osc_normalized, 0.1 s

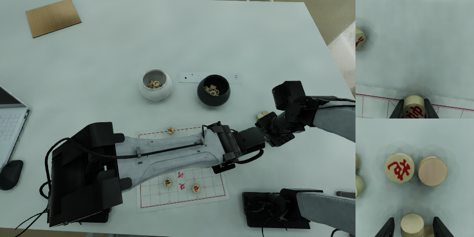R 231 -319 20, 6 -8 -99, -88 -47 -1, 48. L 147 -139 17, 7 -19 -98, -95 -31 0, 25. Camera 58 -3 561, 40 1 -92, 2 -100 -1

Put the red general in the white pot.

[0.000, 0.000, 0.000, 0.000, 0.000, 0.000, -0.02, 0.041, 0.026, 0.064, -0.014, -0.009, 0.019, 0.71]
